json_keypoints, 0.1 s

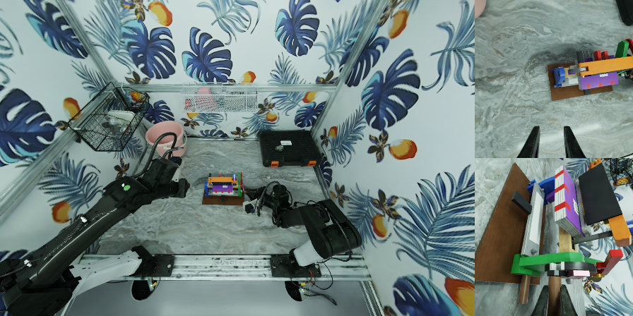R 307 -117 86, 55 78 -30, 48 0 88, 12. L 260 155 232, 54 -21 -81, -16 -98 15, 25. Camera -56 -61 808, 63 0 -78, 0 -100 0
{"right": {"points": [241.9, -211.0, 121.9, 299.6, -117.1, 72.1, 314.9, -117.0, 100.1]}, "left": {"points": [194.6, 180.7, 329.9, 256.0, 133.1, 235.7, 263.2, 177.1, 228.9]}}

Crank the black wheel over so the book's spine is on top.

{"right": {"points": [239.8, -210.5, 131.0, 301.1, -117.9, 84.5, 310.9, -117.9, 101.9]}, "left": {"points": [195.0, 179.1, 328.1, 257.1, 128.3, 235.9, 265.4, 173.0, 228.4]}}
